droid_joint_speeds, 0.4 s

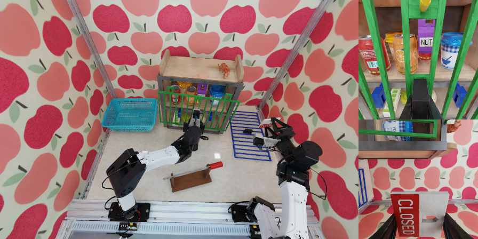R joints -24 45 40 7 -38 -90, 307 -342 341, 98 19 1, -2 1 100, 61. L joints -52 101 66 33 -45 0, 403 -16 270, 99 -12 -4, -12 -99 -4, 17. Camera -94 55 867, 62 1 -78, 2 -100 0

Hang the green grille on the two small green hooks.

[0.00, 0.00, 0.00, 0.00, 0.00, 0.00, 0.78, 0.03, 0.02, 0.02, -0.02, 0.04, -0.01, 1.00]
